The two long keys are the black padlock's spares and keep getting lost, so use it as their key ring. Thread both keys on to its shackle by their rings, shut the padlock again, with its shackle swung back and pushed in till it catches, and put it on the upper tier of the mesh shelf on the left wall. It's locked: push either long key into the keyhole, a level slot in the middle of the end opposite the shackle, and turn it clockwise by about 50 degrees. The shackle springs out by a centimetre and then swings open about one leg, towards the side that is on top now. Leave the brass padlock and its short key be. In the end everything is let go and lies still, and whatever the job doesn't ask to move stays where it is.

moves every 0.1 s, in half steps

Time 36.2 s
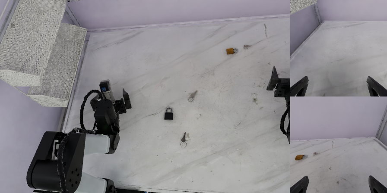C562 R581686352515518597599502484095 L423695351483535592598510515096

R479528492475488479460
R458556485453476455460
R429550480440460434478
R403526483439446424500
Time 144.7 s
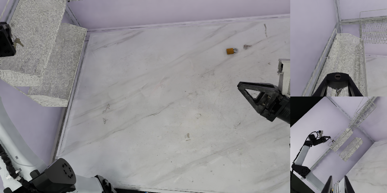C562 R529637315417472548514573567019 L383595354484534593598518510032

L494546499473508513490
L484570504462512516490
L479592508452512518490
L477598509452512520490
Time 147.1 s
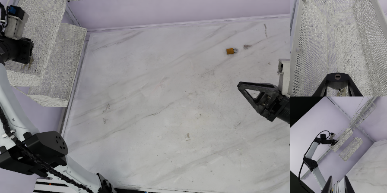C562 R529637315417472548514573567019 L378624363488568572591537480032

L506540481483498494490
L506538481483498494490
L506538481483498494490
L504530483485498496490
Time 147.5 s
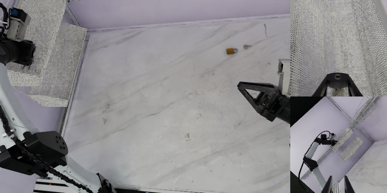C562 R529637315417472548514573567019 L378627362489571569591535479032

L503520488490498497490
L501512494494498499490
L502508498
L500504500
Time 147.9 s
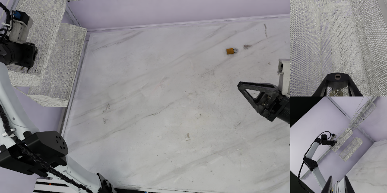C562 R529637315417472548514573567019 L379629361489574567592533478032

hold
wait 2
L498500500500500500514
L498500500500500500511
L500498500500500500510
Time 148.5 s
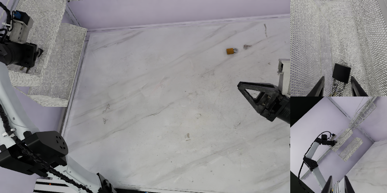C562 R529637315417472548514573567019 L379629361489574566592533478043

hold
hold
hold
hold
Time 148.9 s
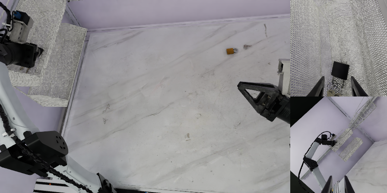C562 R529637315417472548514573567019 L379629361489574566592533478043

hold
hold
hold
hold
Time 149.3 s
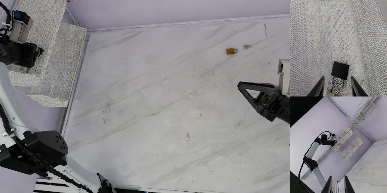C562 R529637315417472548514573567019 L379629361489574566592533478043

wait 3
L502492498502500500500
L503484494504502498500
L504462496510500497500
L504444500516500496500
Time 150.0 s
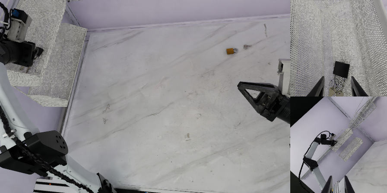C562 R529637315417472548514573567019 L379625361488572568591535479043

L506430501525496491500
L508426499528490485500
L511418493536484478500
L515392488546482477500
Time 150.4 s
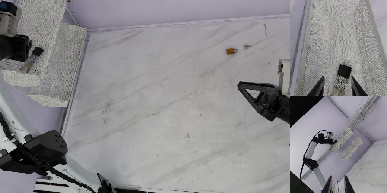C562 R529637315417472548514573567019 L379619361488567574594532485043

L520376482552480478500
L523368475552482480500
L524388477545486485500
L520410482537490490500
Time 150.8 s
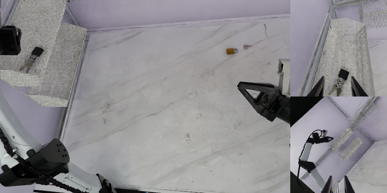C562 R529637315417472548514573567019 L382603358485551585597525502043

L513440488525494493500
L509460495518498496500
L506470497514500498500
L506474497512502499500
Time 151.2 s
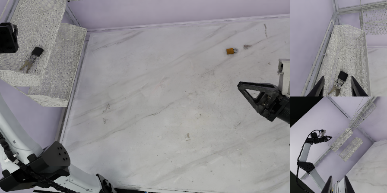C562 R529637315417472548514573567019 L383600357484547587597522506043

L506474497512502501500
L508476497510502501500
L506478495510502501500
L506478495508502501500
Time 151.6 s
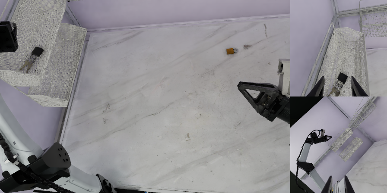C562 R529637315417472548514573567019 L383598358485544588597522506043

L504486496
L500494498
hold
L498504500
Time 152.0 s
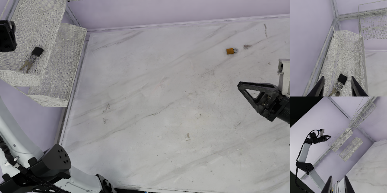C562 R529637315417472548514573567019 L384596357485542590597522506043

hold
hold
L498504500
hold
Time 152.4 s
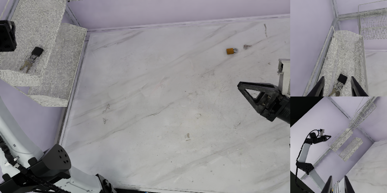C562 R529637315417472548514573567019 L384596357485542590597522506043

hold
hold
hold
hold
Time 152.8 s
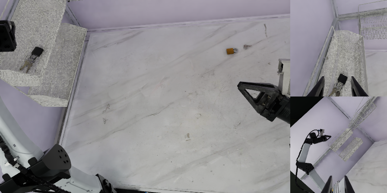C562 R529637315417472548514573567019 L384596357485542590597522506043

hold
hold
hold
hold
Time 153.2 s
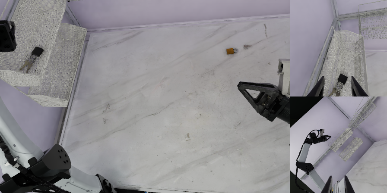C562 R529637315417472548514573567019 L383596357485542590597522506043

done
